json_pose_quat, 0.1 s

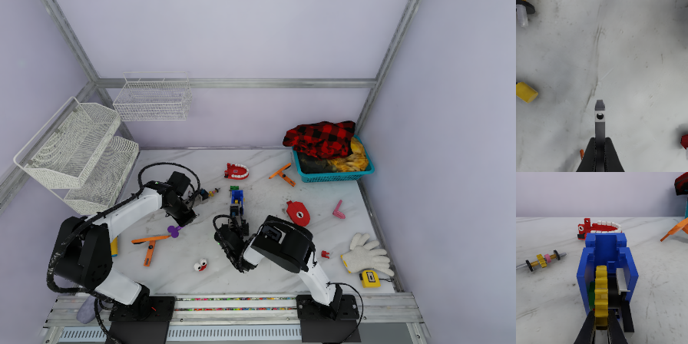R 328 11 55, 97 3 -26, 4 -100 0, 11. L 289 189 84, 10 -13 -99, -74 -68 1, 8. Camera -105 -70 883, 62 -1 -79, -1 -100 1
{"right": {"position": [0.328, 0.011, 0.055], "rotation": [0.011, -0.793, -0.014, -0.609], "gripper": 0.011}, "left": {"position": [0.289, 0.189, 0.084], "rotation": [0.039, 0.912, -0.401, 0.075], "gripper": 0.008}}

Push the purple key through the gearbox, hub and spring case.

{"right": {"rotation": [0.010, -0.793, -0.014, -0.609], "gripper": 0.000}, "left": {"position": [0.298, 0.184, 0.055], "rotation": [0.047, 0.904, -0.416, 0.090], "gripper": 0.000}}
